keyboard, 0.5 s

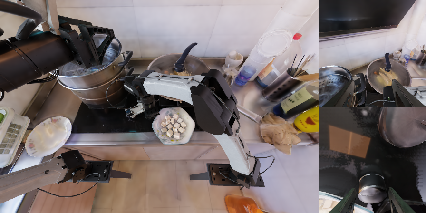R -50 542 302, 5 100 7, -32 -5 95, 56. L -138 128 281, 50 12 86, 86 1 -50, 64. Camera 569, -1 85 53, 100 1 0

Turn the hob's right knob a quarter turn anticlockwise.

R> r25 s4 x4
